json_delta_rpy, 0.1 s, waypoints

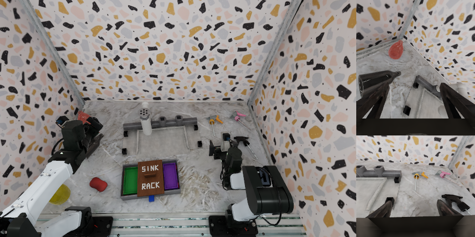R 359 -292 107, 97 6 -25, 8 -100 5, 92. L 362 335 234, 88 24 -40, 44 -72 54, 92. Camera -128 -58 873, 64 -2 -77, -1 -100 1

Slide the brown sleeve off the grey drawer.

{"right": {"position": {"x": -5.5, "y": 10.9, "z": 0.1}, "rotation": {"roll": -1.3, "pitch": 1.6, "yaw": 3.1}, "grip": 0.57}, "left": {"position": {"x": -8.1, "y": -6.6, "z": -3.5}, "rotation": {"roll": 0.1, "pitch": 2.7, "yaw": -2.0}, "grip": 0.57}}
